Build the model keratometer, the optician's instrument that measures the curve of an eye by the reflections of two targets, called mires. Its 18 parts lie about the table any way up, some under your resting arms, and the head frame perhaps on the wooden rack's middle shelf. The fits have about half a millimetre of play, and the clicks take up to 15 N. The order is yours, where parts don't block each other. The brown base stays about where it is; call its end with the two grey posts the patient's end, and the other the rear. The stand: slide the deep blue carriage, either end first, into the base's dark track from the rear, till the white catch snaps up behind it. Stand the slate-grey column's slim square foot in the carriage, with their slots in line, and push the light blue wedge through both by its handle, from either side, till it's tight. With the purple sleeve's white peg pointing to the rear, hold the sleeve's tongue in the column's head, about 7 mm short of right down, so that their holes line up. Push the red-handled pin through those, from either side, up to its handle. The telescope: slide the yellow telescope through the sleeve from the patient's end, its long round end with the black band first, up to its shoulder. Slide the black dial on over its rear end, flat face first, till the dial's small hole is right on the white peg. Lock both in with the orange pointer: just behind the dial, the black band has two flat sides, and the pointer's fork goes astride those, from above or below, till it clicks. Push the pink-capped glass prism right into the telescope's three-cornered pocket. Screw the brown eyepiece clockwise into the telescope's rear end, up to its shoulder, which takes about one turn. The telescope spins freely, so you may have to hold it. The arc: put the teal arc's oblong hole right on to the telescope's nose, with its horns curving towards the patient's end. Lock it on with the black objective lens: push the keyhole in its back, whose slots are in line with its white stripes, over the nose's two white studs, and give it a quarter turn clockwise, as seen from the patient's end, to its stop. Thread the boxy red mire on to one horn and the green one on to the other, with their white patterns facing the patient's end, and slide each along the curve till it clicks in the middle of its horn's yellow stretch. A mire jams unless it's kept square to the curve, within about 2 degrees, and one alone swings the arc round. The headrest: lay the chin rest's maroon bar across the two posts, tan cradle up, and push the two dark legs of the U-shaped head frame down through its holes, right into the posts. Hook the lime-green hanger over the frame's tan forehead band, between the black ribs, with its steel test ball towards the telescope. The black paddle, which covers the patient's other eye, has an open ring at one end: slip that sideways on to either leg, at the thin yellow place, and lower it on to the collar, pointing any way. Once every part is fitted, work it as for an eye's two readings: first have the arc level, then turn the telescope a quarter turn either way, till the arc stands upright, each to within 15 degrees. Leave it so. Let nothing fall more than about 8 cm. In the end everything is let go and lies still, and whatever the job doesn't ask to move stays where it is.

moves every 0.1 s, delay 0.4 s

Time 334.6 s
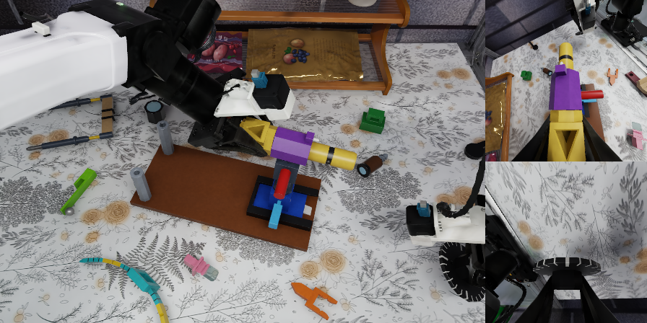C553 R578627298497599490527511596036 L509605336574567492469523408038

R466474527513500531490
R467471530515501531490
R469469533516501530490
R471467534518502530490
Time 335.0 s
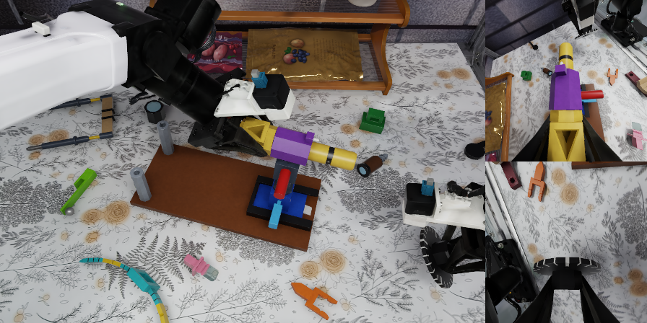C553 R571625301475597494526513596036 L509605336574567492469523408038

R473465535518503530490
R475463535519504530490
R476461535519504530490
R478460535520504530490
